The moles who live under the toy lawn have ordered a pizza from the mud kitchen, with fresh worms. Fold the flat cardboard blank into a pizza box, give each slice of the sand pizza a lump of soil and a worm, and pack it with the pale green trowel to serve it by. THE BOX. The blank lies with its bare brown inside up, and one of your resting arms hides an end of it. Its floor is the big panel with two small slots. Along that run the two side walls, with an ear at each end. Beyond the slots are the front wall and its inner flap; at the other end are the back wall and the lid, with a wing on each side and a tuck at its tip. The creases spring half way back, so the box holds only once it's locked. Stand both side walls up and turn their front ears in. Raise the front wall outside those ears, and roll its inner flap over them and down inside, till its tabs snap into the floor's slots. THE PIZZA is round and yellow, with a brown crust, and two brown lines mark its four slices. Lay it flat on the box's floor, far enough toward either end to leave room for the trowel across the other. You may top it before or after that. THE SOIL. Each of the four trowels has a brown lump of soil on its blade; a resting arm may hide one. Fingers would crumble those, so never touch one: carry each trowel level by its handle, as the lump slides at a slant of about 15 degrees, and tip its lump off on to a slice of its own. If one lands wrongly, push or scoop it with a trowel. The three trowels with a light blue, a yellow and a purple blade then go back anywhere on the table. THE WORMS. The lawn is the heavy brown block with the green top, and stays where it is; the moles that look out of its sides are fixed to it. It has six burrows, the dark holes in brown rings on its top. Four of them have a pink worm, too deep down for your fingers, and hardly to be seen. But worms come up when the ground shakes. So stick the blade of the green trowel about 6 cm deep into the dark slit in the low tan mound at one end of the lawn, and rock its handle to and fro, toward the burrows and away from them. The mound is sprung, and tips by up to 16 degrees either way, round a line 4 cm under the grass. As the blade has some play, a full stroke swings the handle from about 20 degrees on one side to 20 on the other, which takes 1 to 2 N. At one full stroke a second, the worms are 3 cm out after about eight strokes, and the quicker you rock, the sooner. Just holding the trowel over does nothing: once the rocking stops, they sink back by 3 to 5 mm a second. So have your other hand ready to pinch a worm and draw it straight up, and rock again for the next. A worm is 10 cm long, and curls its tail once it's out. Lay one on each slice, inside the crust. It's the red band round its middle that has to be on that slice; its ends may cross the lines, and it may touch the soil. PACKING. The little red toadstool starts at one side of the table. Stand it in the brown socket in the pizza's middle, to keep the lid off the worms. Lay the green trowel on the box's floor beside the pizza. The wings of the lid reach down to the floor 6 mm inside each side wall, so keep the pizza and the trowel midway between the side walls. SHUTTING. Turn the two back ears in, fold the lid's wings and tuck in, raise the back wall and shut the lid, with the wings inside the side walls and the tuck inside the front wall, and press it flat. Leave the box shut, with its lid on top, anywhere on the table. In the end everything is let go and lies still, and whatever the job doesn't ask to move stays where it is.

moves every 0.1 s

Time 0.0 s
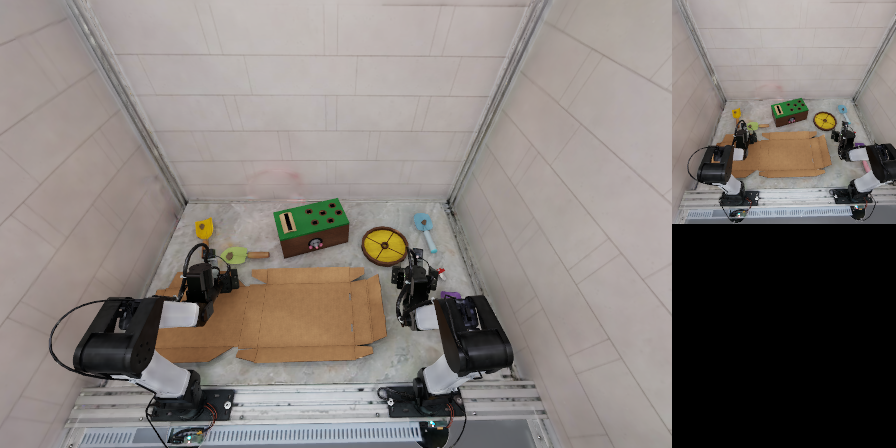C550 R577708383528541587404512525093 L407710378493554584401506488093

R497499495498495499500 L500485500500500500460
R494498491496491497500 L500470500500500500460
R490498486494487496500 L500455500500500500460
R493497489495489496500 L500460504501500500474
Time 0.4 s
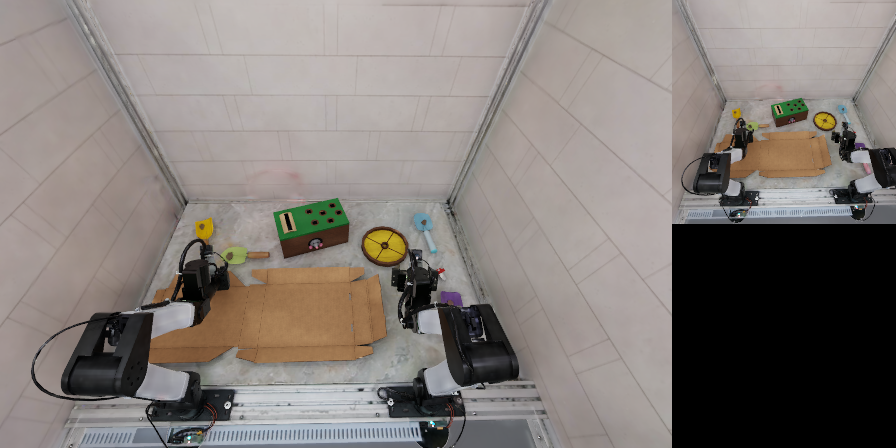C550 R575706381522542588403514518093 L407701378493552585401506488038

R490500486492485495500 L506470494498503503483
R487502482489482494500 L510482482494506507500
R484502477488478493500 L517489471492510512500
R482502475487476492500 L522492466493514516500
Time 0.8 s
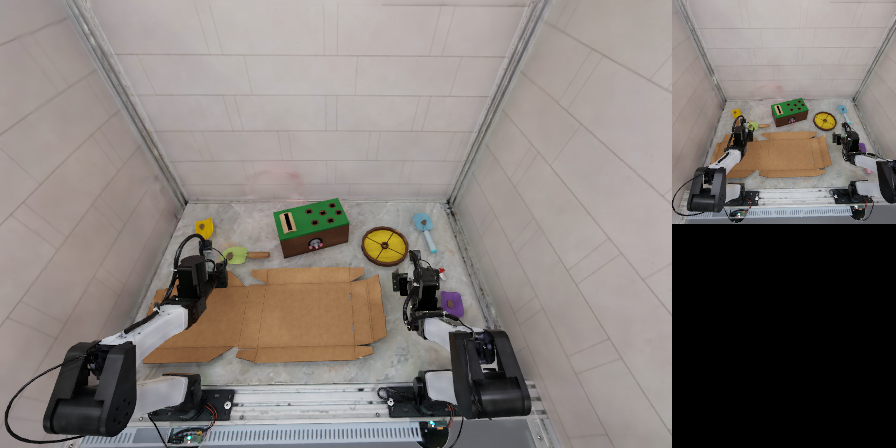C550 R572703378511546588402519503093 L412693374496552585400501495028

R485509479488481494500 L516501472493511514500
R485512478486480493500 L515512467491511516500
R484511477486479493500 L516514464491511517500
R487506481489482495500 L513510469493510515500
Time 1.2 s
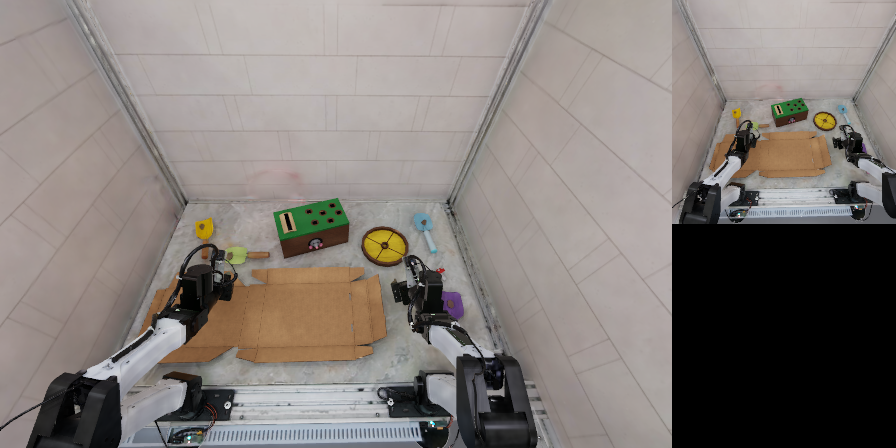C550 R568706372499556583404524483093 L420694365501557582401488510028

R485499482491481495500 L513506468494510516500
R484497482490479494500 L513507467494511518500
R486495486493482495500 L511508471494509515500
R485494484492481495500 L511509468493510516500
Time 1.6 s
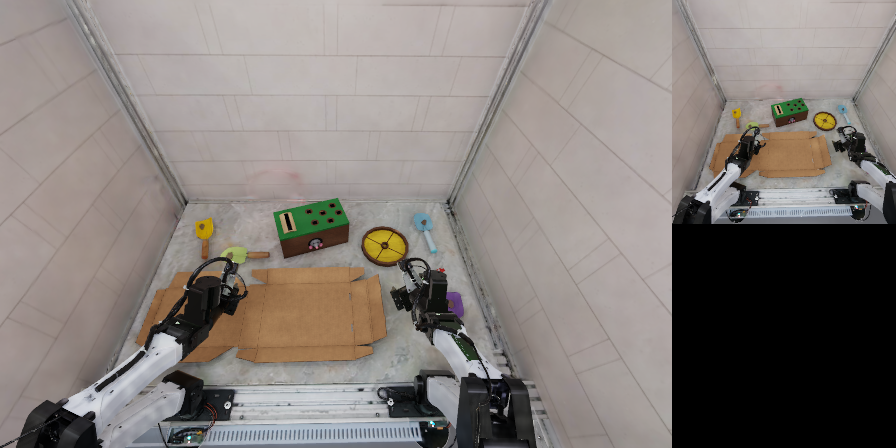C550 R564705367489562577410526466093 L427694357504559581406476523028

R484496481491479495500 L511509466493510518500
R487496484492482496500 L509509470494508516500
R486494483492481496500 L509509468494509517500
R484495479491479495500 L507510466493508519500
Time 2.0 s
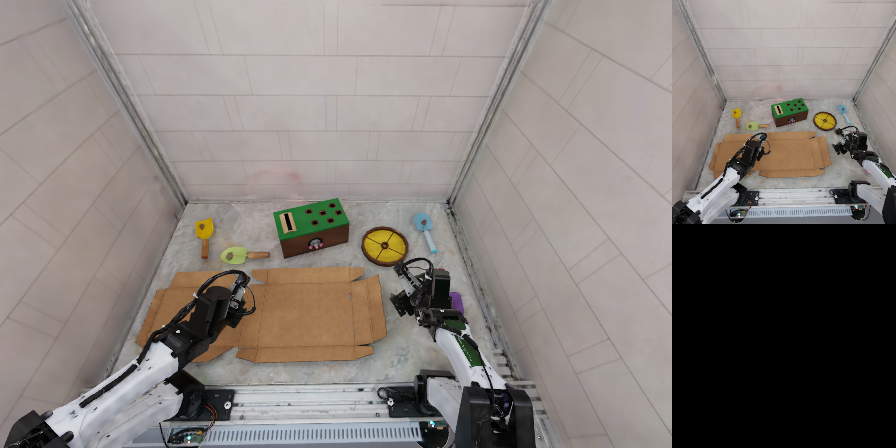C550 R560706363481569569418527450093 L435696348507563577414465536028

R486495482493482496500 L505508471494507516500
R486494480492481496500 L506506469495507517500
R485495478491479496500 L505503469496507518500
R487494482492482497500 L506499475498506514500
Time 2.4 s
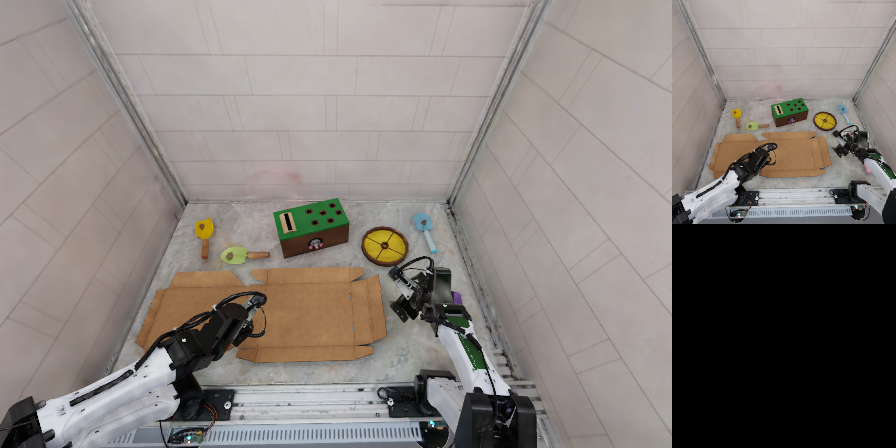C550 R556704358473575560429527435093 L442700337508569572428455552028

R486494480492481496500 L506495475498505514500
R485497476490480496500 L506494474498505515500
R487498479491483497500 L507493478499504513500
R486497477490481497500 L506496476499505514500
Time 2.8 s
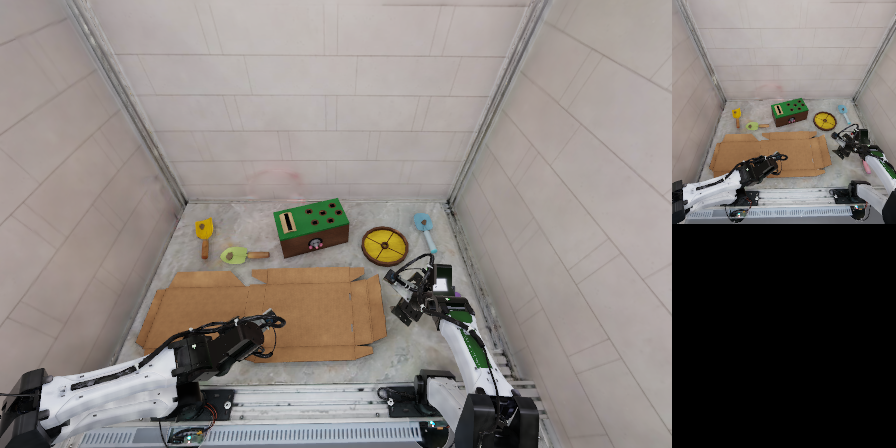C550 R553704354470581551440525424093 L449701328508573568441448562028

R483497475489479497500 L505497475499505516500
R484496478491481498500 L505494479500504513500
R483495476491480497500 L507492478500505513500
R483495473489479497500 L507493476500505514500
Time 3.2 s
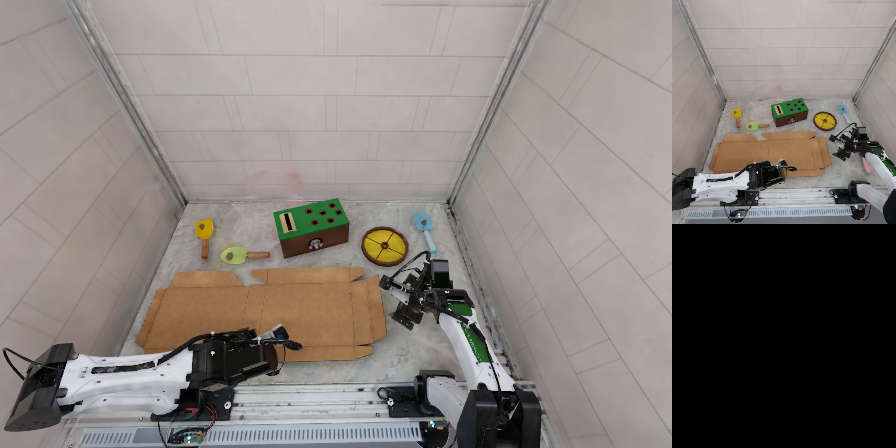C550 R549704349466586539455521413093 L454703319505576564456444570028

R485495477491482498500 L506492480501505512500
R486495476490481497500 L507493478500506513500
R486496472489480497500 L507494476500507514500
R487496476490482497500 L506493480500507513500
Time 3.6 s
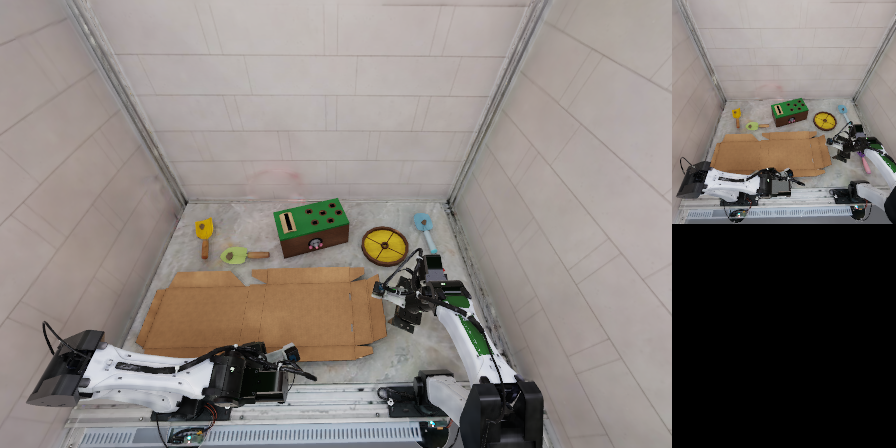C550 R544703344464590526471516406093 L461703309504578562472441576028

R488495474489481497500 L508496478500508514500
R487495472488479495500 L508498476499508515500
R486494468486477494500 L507510478498508514500
R486493466486476493500 L503520485499505511500
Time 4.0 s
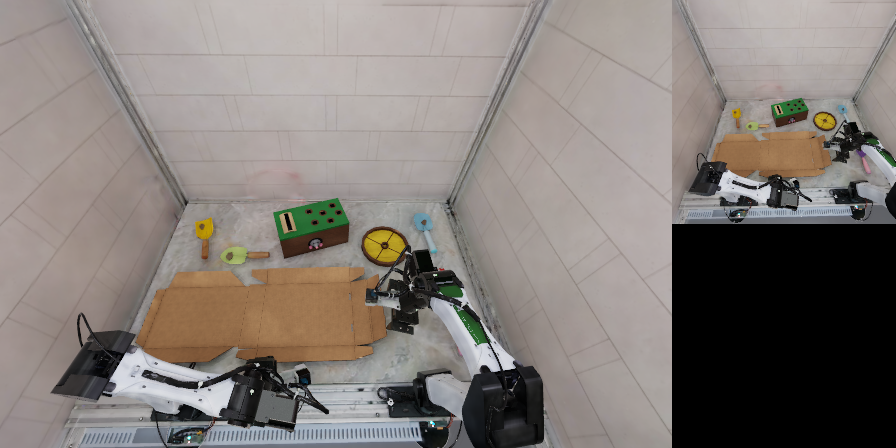C550 R539702338465593512491509401093 L466706301501580560488440579028

R493495471489483495500 L495526498499501507500
R498497478491489497500 L494528504500500505500
R502498484493495498500 L493522505501499503500
R501498488495496499500 L496516509
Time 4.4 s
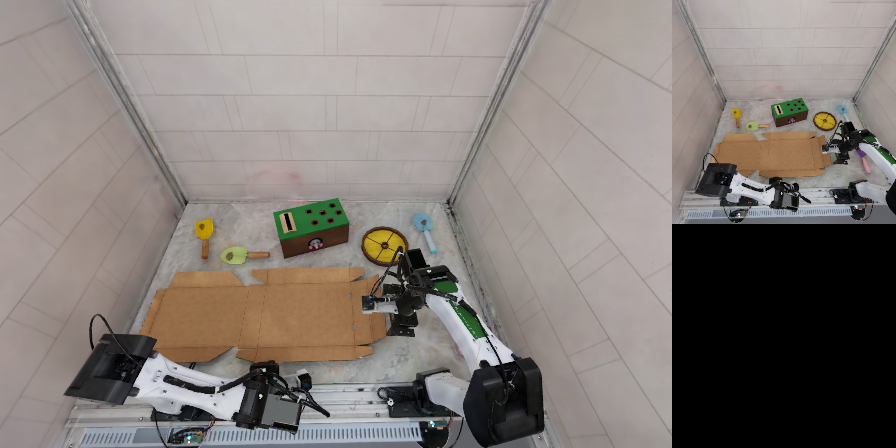C550 R538702333467594503501504400093 L466714301499580560490441580028

R500497490496497499500 L497512512
R500496491496498500500 L495510514
R500496491496498500500 L495506510501501504500
R499496491496498500500 L495504509502502504500
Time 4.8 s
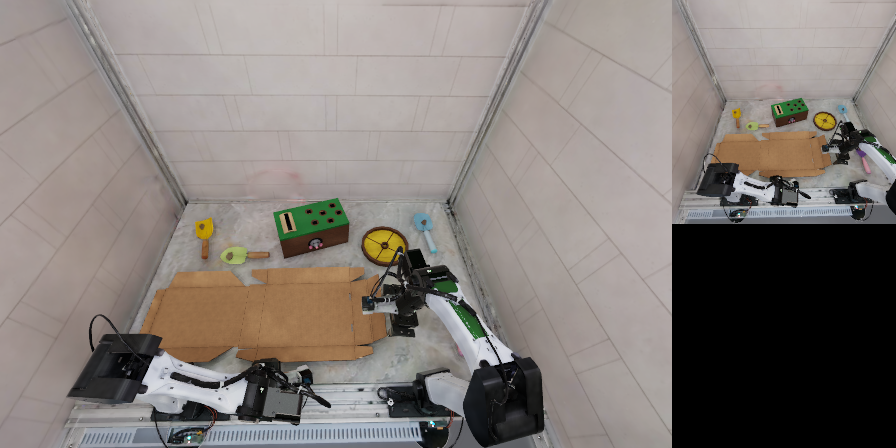C550 R538702333467594503502504400093 L467718304500581559488441580028

R499496492496498500500 L495504509502501504500
R499496492497498500500 L492505510502501505500
R499496492496498500500 L492505510502500505500
R500496492496498500500 L492506510502501505500
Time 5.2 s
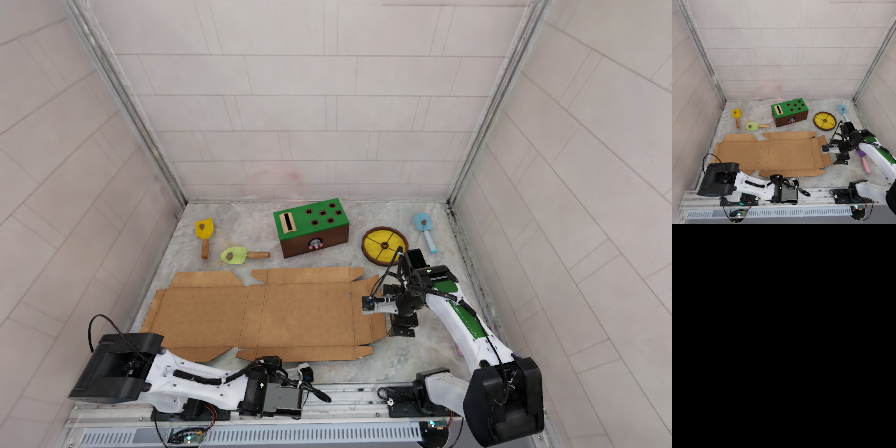C550 R538702333467594503502504400093 L467719306501581559488442580028

R500496492496498500500 L492504509502501505500
R499496492496498500500 L492502507502501505500
R499496492496498500500 L493500505502500505500
R500496492497498500500 L492500504502500505500
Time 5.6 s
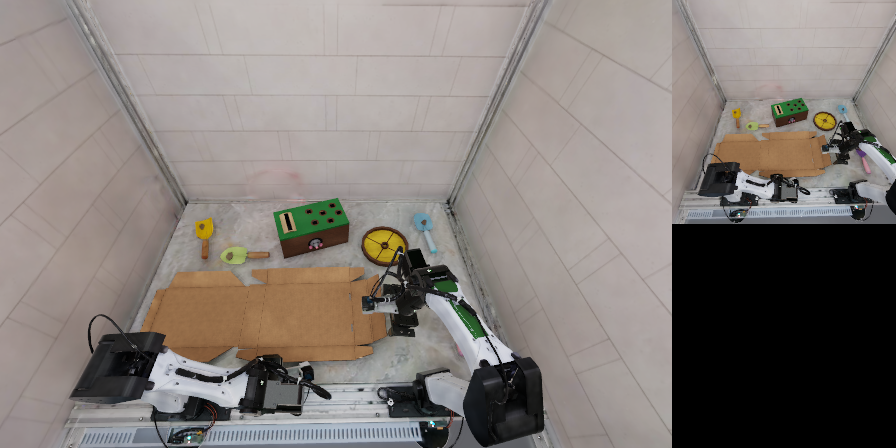C550 R538702333467594503502504400093 L467720307501581559488442580028

R500497492496498500500 L491500504502500505500
R499497491496498500500 L491499504502500505500
R499497491496498500500 L491499503502500505500
R500497491496498500500 L491499504502500505500
R500497491496498500500 L491499504502499505500
R499497492496498500500 L491499504502499505500
R499497491496498500500 L490499504502499505500
R500497491496498500500 L491499504502499505500
R500497491496498500500 L491499504502499505500
R499497491496498500500 L491499504502499505500
R499497491496498500500 L486498505503499507500
R500497491496498500500 L481497507504499509500
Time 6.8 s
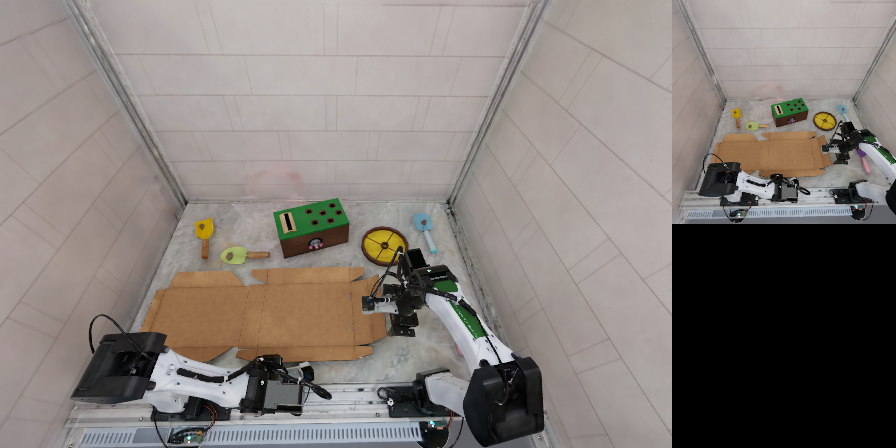C550 R538702333467594503502504400093 L467720307500581559489441580028

R500497492496498500500 L482497507504499509500
R499497491496498500500 L484497506504499508500
R499497491496499500500 L492498504503500504500
R500497491496499500500 L498499501501500501500
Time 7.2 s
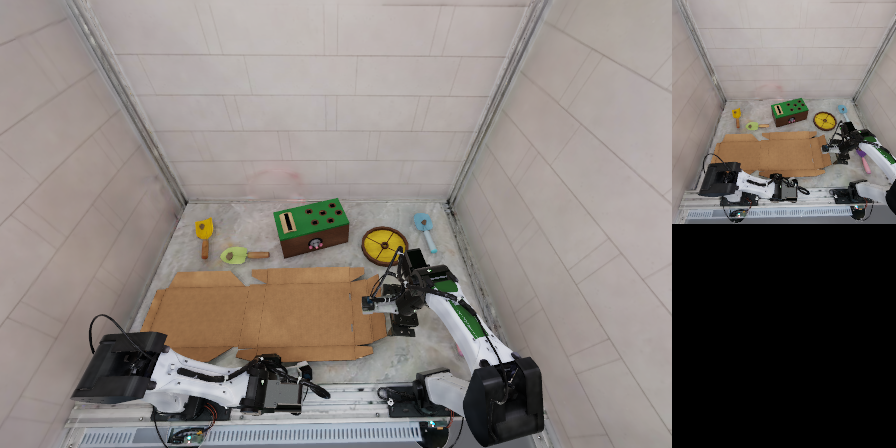C550 R538702333467594503503504400093 L465720307498580559490441580028

R500497491496499500500 L498499501
R500497491496499500500 L498499501
R500497491496499500500 L497499501
R500497491496499500500 L496499501
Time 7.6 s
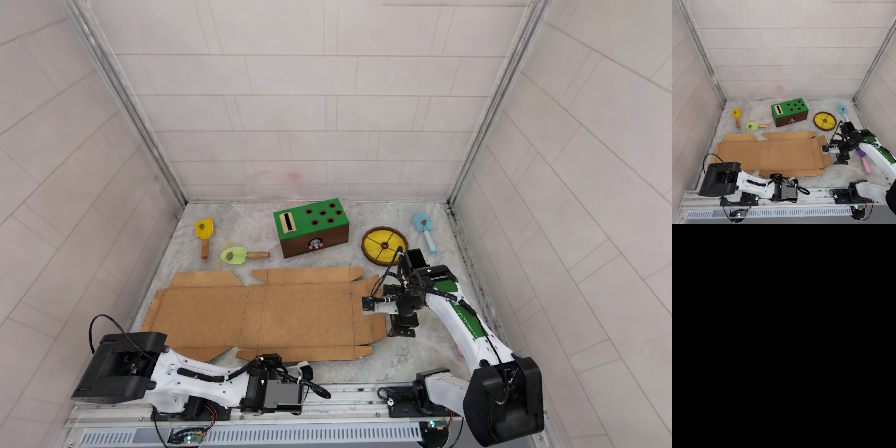C550 R538702332467595502503503400093 L466720307499580559490441580028

R499497493497499500500 L496499501
R499497495 L495499501
R499498497 L495499501
R498498498 L495499501
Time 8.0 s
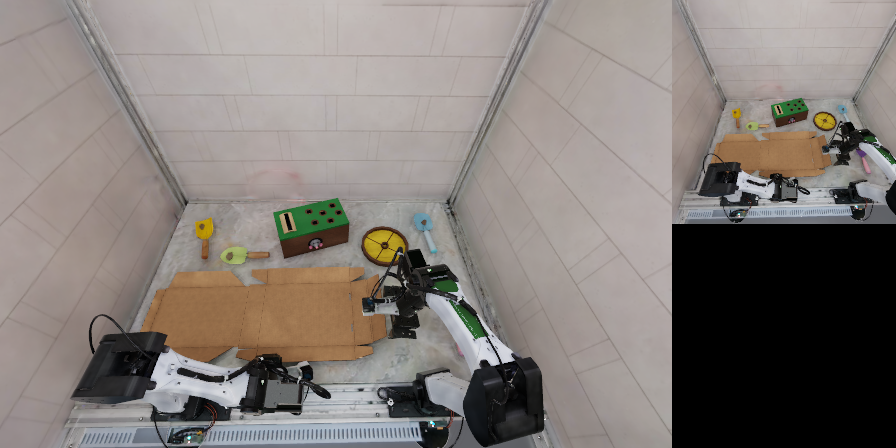C550 R538702331468595500503501400093 L466720307499580559490441580028

R498498499 L495499501
R498498499 L495499501
R498498499 L496499501
R498498499 L496499501
R499498499 L496499501
R499498500 L496499501
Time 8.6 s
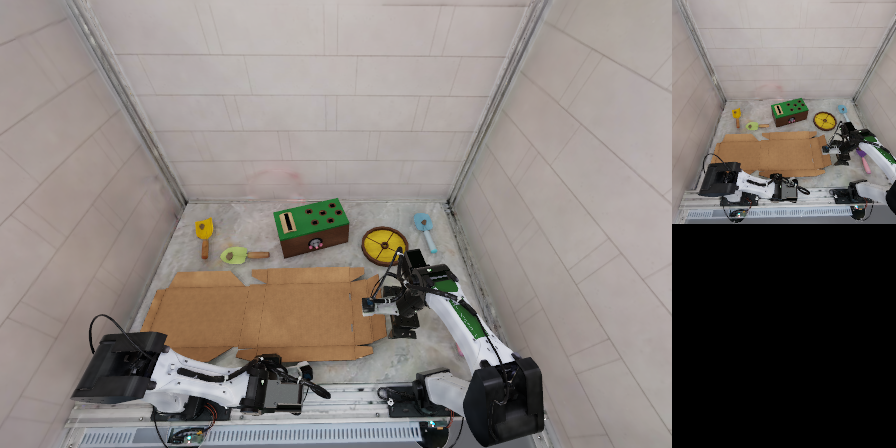C550 R538702331468595499503500400093 L466720307498580559490441580028

R499499500 L497499501
L497499502
L498499502
L498499501
L498499501
L498499501
L498499501
L498499501
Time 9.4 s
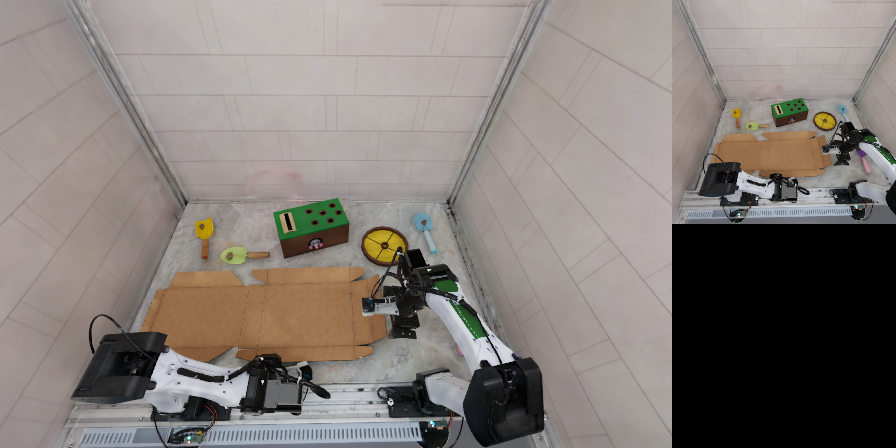C550 R538702331468595500503501400093 L465720307498580559490441580028

L498499501
L499499501
hold
hold
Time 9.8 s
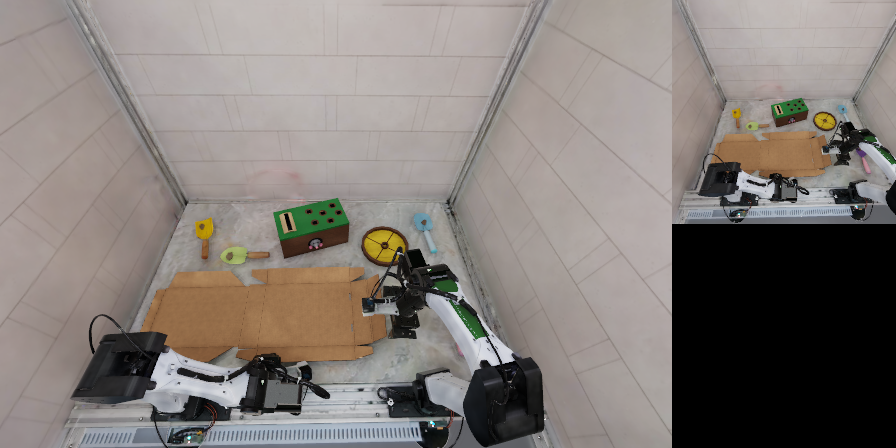C550 R538702331468595500503501400093 L465720307497580560491440580028

hold
hold
L500500501500500500472
L500500500500500500472
L500500500500500500490
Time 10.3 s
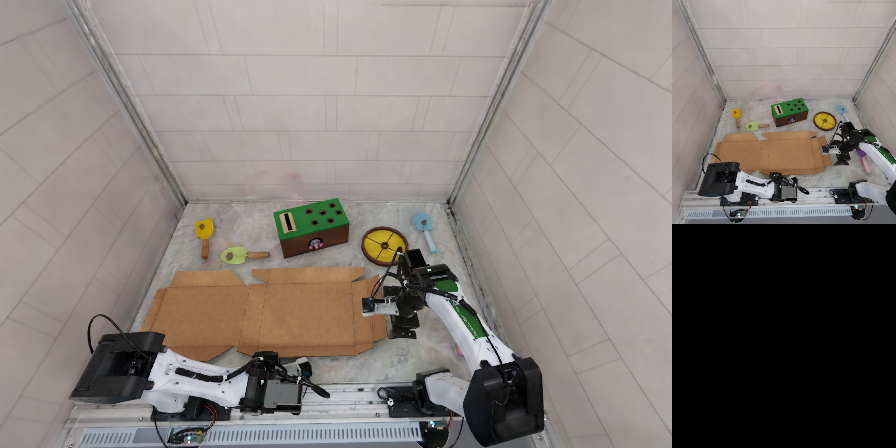C550 R538702331468595499503501400093 L465717310498575567491433574003

L500511490492500500500
L500512490491500500500
L500512490491500500500
L500511491491500500498
L500509491491500500498
L500506493491500500498
L500502495491500500498
R494501493500499499500 L500499496487500500498
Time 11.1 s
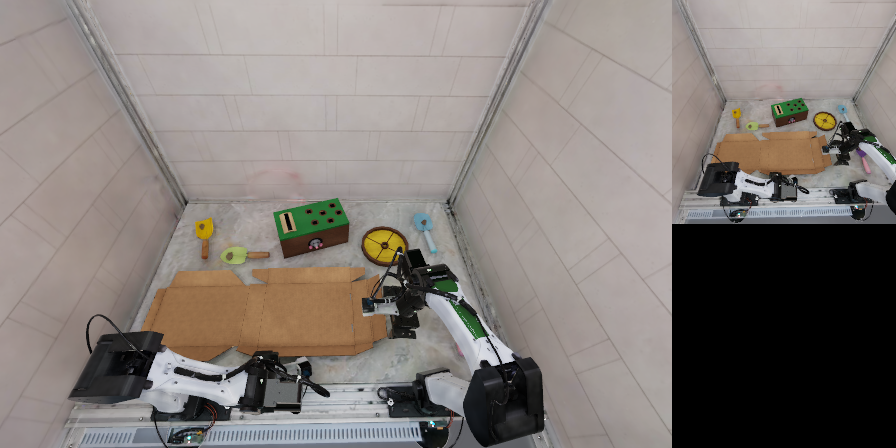C550 R537702331467595499504501400093 L465717310498576565491435575003

R488503486 L501498497484500500498
R484505479501499498500 L502498497482500500498
R486508477501501497500 L503498495482502500498
R489510480500502496500 L504498494484503500498
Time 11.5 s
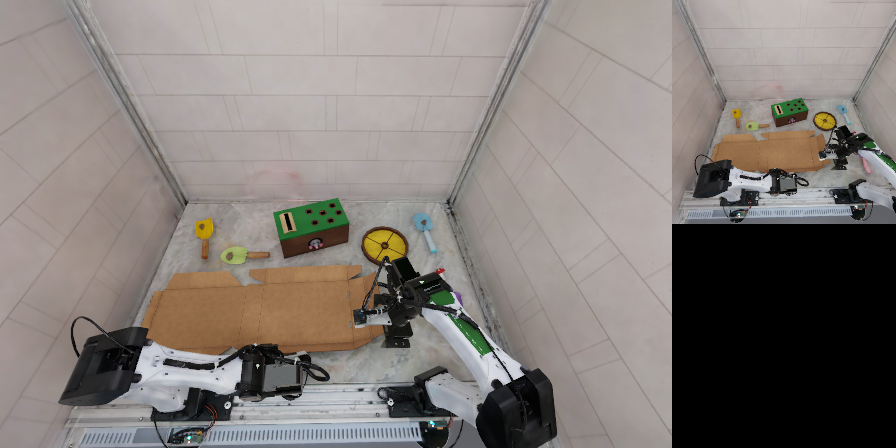C550 R531701323467594498511502401093 L464716312496583556488444582003

R492511487500504496500 L504498493485503500498
R494511492501505496500 L505498493487503500498
R498510496501505496500 L504499493489503500498
R501508500501505497500 L505498493485504500498
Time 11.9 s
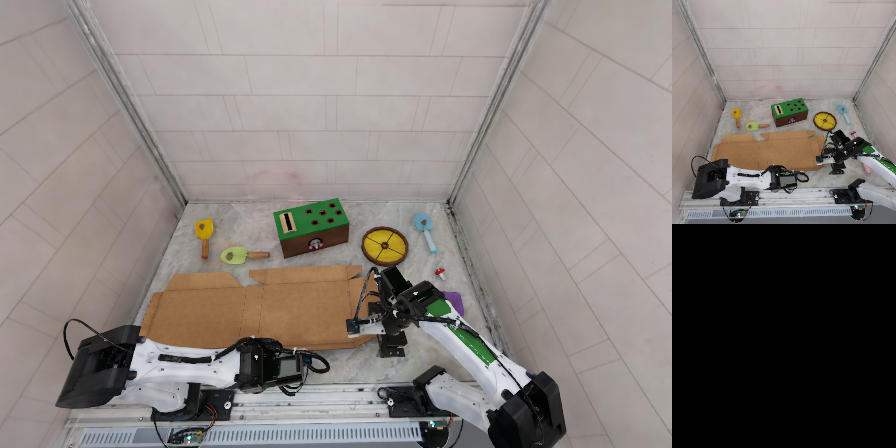C550 R527702319468595498512501401093 L464716312496587549487451586003

R503507503501505497500 L506497494480504499498
R504507503501504497500 L507497493475505499498
R504507503501503497500 L507496491473505499498
R504507503502503497500 L508497488472506499498
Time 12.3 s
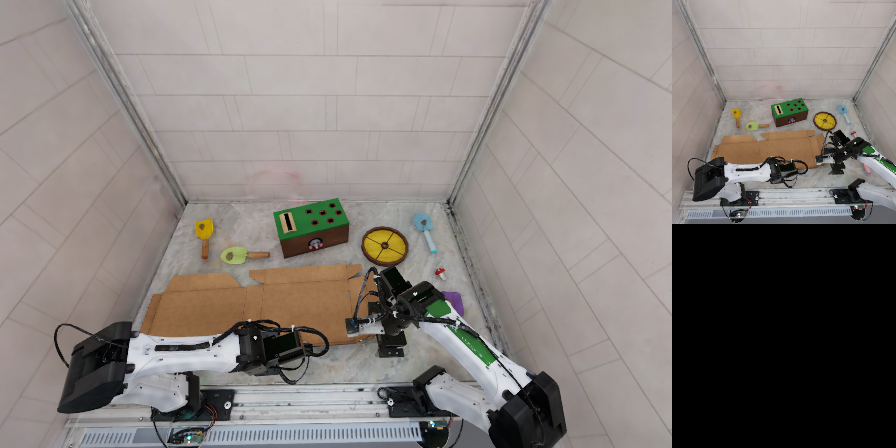C550 R527702319469595498510501400093 L465715313497595532486467593003

R504507503502503497500 L509497486472507499498
R504507503502502498500 L511499484471507499498
R504507503501502498500 L512499483471508498498
R504507503501502498500 L510500483477508498498
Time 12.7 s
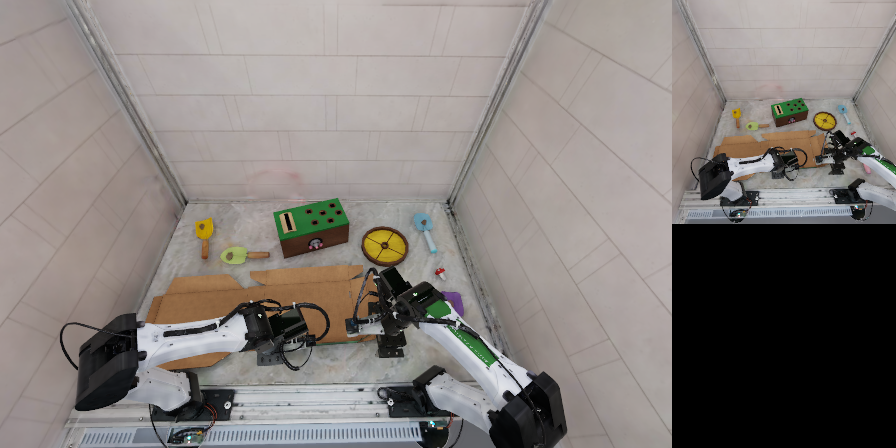C550 R527702319469595499509502400093 L467714314497599512485487598003

R504507503501502498500 L506500483483508498498
R504507503501502498500 L504500483488507499498
R504507503501502498500 L503499486491506499498
R504507503501502498500 L503499487492506499498
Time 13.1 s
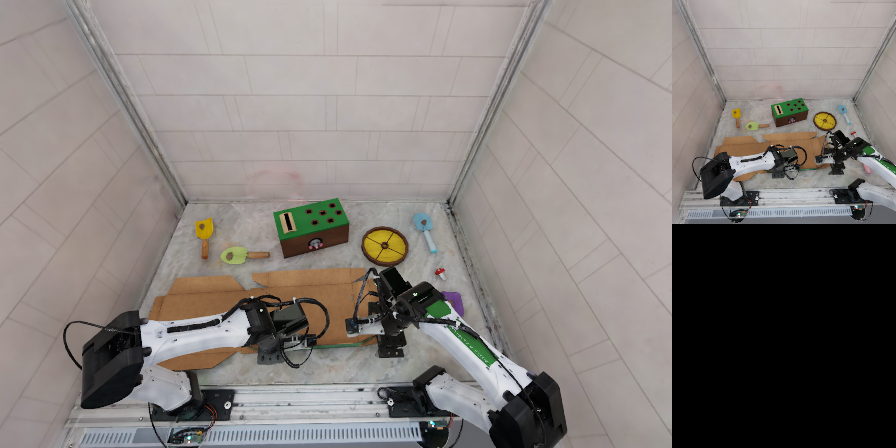C550 R527702319469595499509502400093 L468714313498600507486493599003

R504507503501502498500 L503499488492505499498
R504506503501502498500 L503499489492505499498
R502503503 L503499489493505499498
R501501502 L503499489493505500498
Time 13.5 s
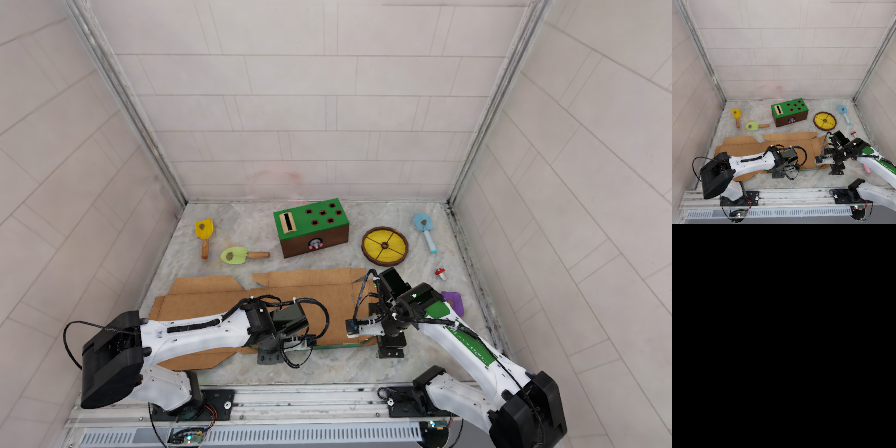C550 R528704319470596499509502400093 L468714313498600506487493599003

L503499489493505500498
L503499489493505499498
L503500489493505499498
L503500489493505499498
L503500489493505499498
L503499490493505499498
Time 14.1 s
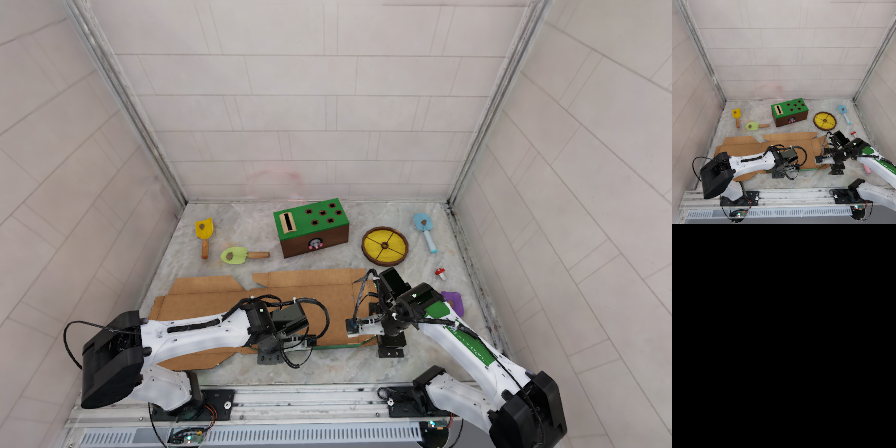C550 R528704320471596500508502400093 L468714312498600506487494599003

L503500490493505499498
L502499491494504500498
L502499492495504500498
L502499493495503500498
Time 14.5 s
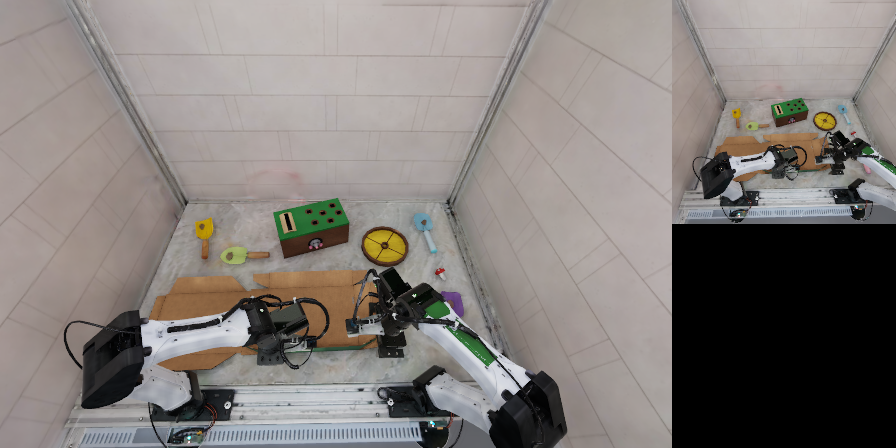C550 R528704320471596500508502400093 L468714312499600504488496599003

L502499493495503500498
L502499493495503499498
L502500493496503499498
L502500493496503499498
L502500493496503500498
L502500494496503500498
L502500494496503499498
L502500494496503499498
L502500494496503500498
L502500494496503500498
R494513506500498500500 L501502495496503499498
R489525512500497500500 L501505496496503499498
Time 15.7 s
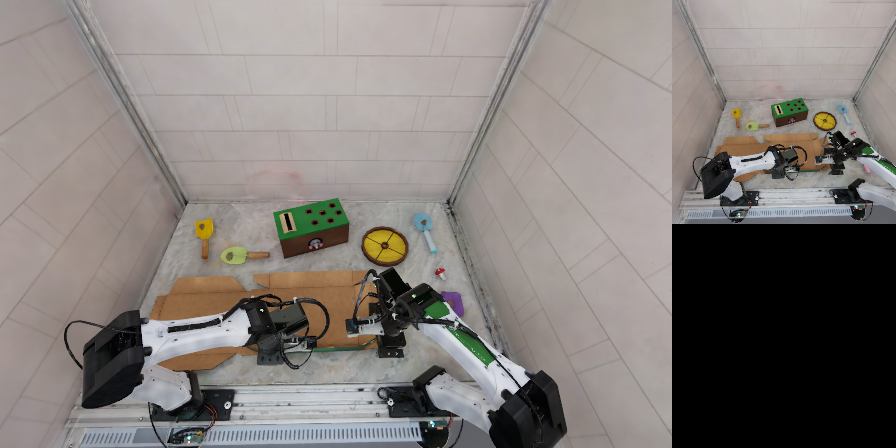C550 R528706320471596499508502400093 L468714311499600504488496599003

R489525512500497500500 L501505496496503500498
R490526510 L501508497496504500498
R490525508503498502500 L500510499496503499498
R492526510502498502500 L500510498496503500498
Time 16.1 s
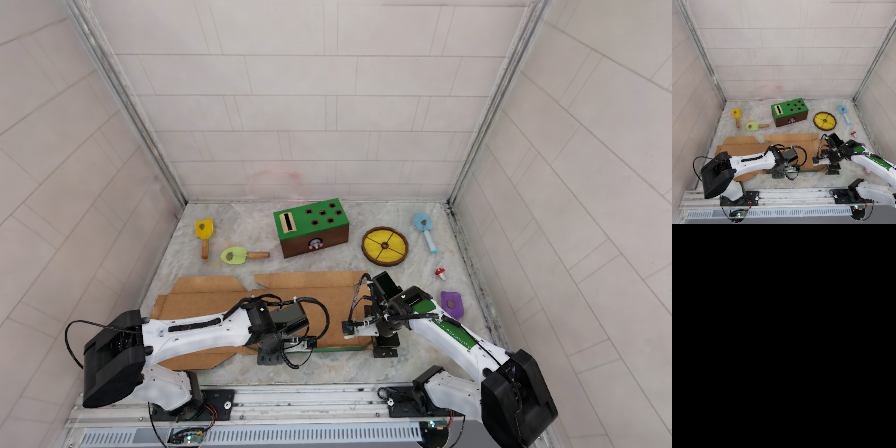C550 R527715322472596498509501400093 L468714311499600503489497599003

R492525515 L500509498496503500498
R492514526 L500509498497502500498
R492505534503498502500 L500509498497502500498
R493498539503498502500 L500509498497502500498
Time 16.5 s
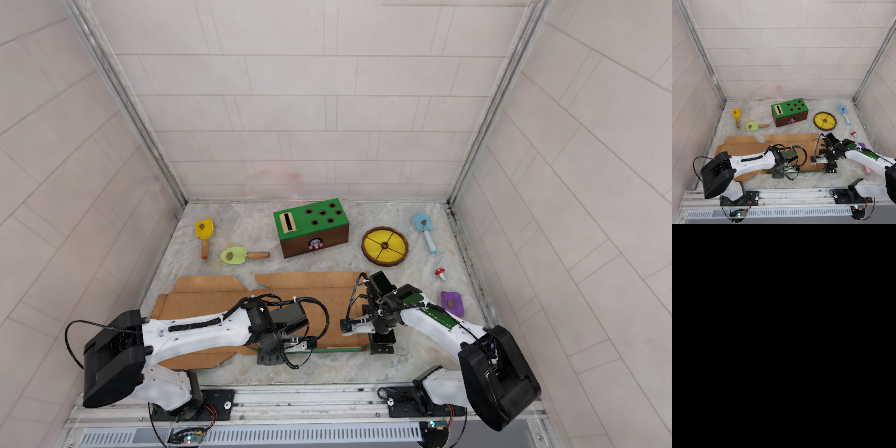C550 R526721327474596497509499400093 L468714311499600503490497599003

R490493544504498503500 L500509498497502500498
R491493543503497503500 L500509498497502500498
R492494541502497503500 L500509498497502500498
R486492543502497503500 L500509498497502500498
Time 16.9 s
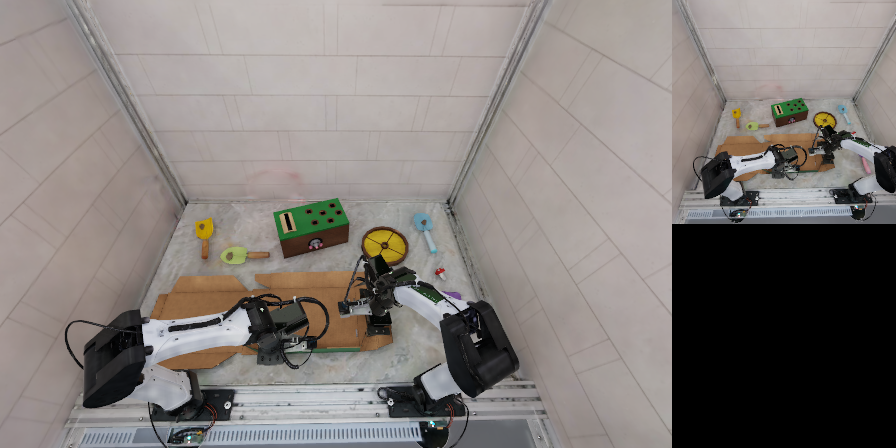C550 R525720340473596499509501400093 L468714311499600503490497599003

R480489543501497503500 L500509498497502500498
R481490533500497503500 L500509498497502500498
R480490529499498502500 L500509498497502500498
R479490525497497501500 L500509498497502500498
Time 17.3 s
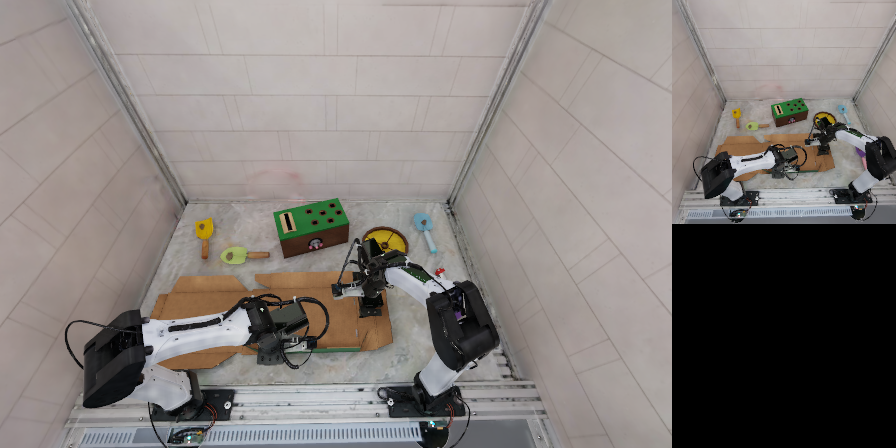C550 R519717353472596502510505401093 L468714311499600503490497599003

R475489530496497501500 L500509498497502500498
R480490535495495501500 L500509498497502500498
R485493535493492501500 L500509498497502500498
R491496528491491501500 L500509498497502500498
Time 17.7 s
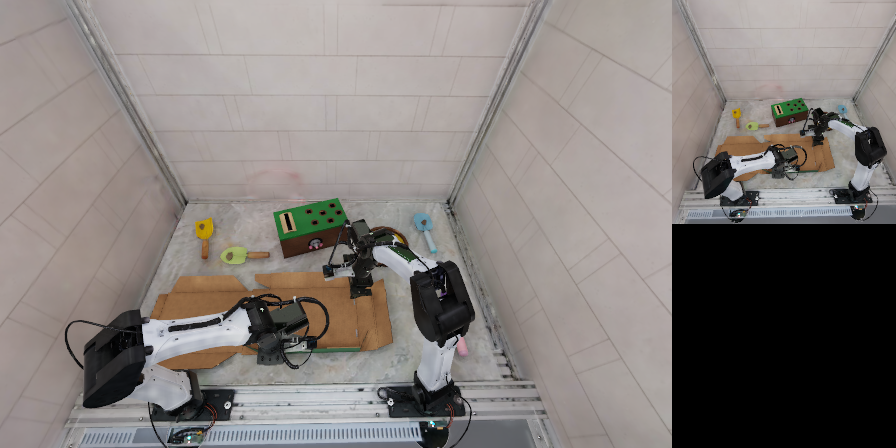C550 R512714367471596500514505401093 L468714311499600503490497599003

R497499527489489500500 L500509498497502500498
R503501527488487500500 L500509498497502500498
R504502519489488500500 L500509498497502500498
R505513504488489501500 L500509498497502500498
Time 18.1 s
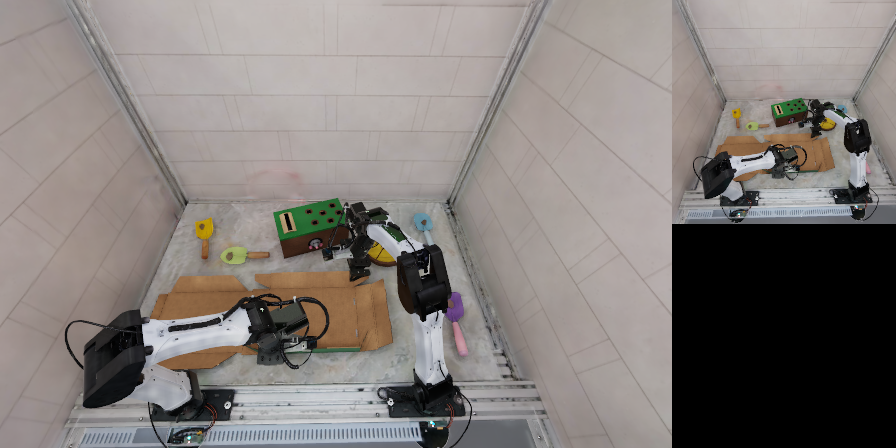C550 R512714380472596494522500402093 L468714311499600503490497599003

R504522489486490501500 L500509498497502500498
R502530487486490501500 L500509498497502500498
R500534490487491501500 L500509498497502500498
R501526492490493502500 L500509498497502500498
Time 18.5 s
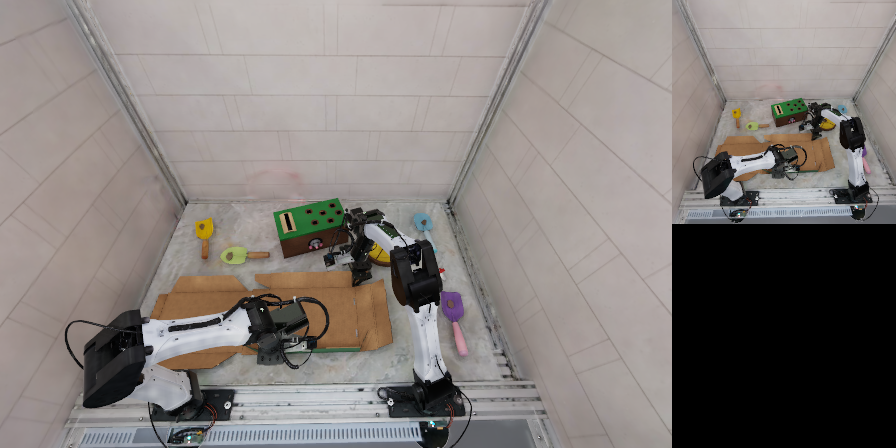C550 R512723377474595482530490405093 L468714311499600503490497599003

R501515494493495502500 L500509498497502500498
R501504489495497502500 L500509498497502500498
R500499483496498502500 L500509498497502500498
R501497477495499502500 L500509498497502500498
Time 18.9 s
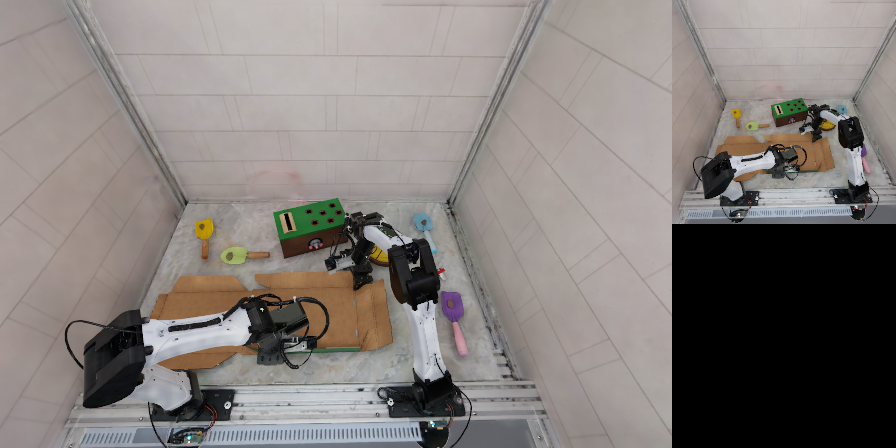C550 R514726374474594478532487406093 L468714311499600503490497599003

R501490476497499502500 L500509498497502500498
R502486477497499502500 L500509498497502500498
R501483480 L500509498497502500498
R500483482 L500509498497502500498
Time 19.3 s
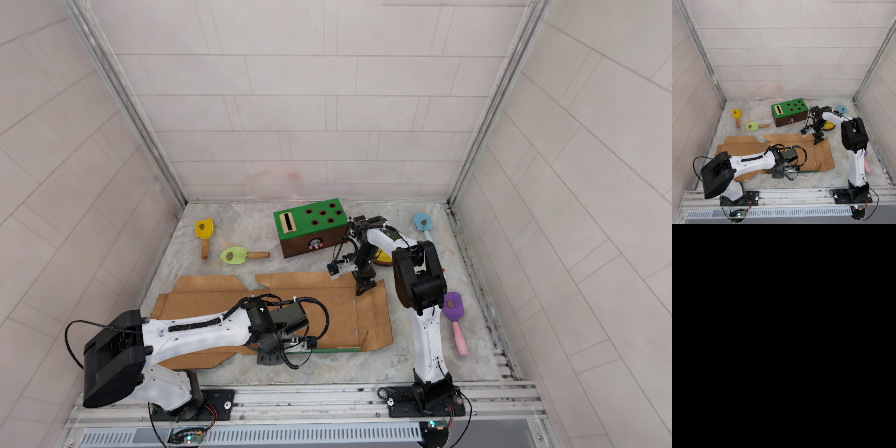C550 R515724369474594477532486406093 L468714311499600503490497599003

R500484481 L500509498497502500498
R500487481498499502500 L500509499497501500498
R499490484497499502500 L500509499
R499491484497499502500 L500509499
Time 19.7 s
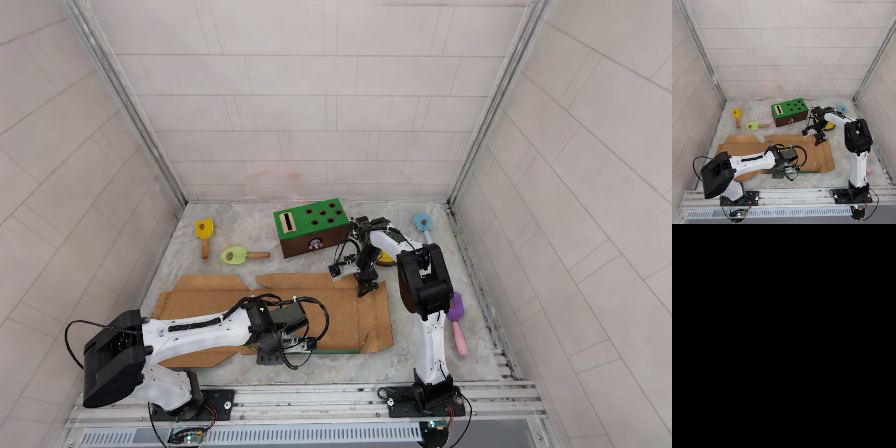C550 R516722367474594479532488406093 L468714311499600502492498600003

R499492483496499502500 L500509499
R499491481496499502500 L500509499
R500491479495499501500 L500509499
R500492480495499501500 L500509499
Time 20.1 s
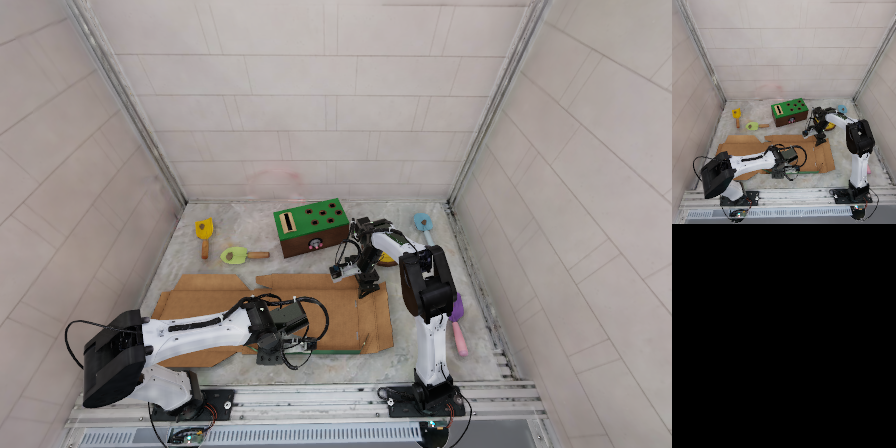C550 R517721365473594480532489406093 L468714311499600502493498600003

R499493482495499501500 L500509499
R498494484495499501500 L500509499
R498495485494499501500 L500509499
R498495485494499501500 L500509499
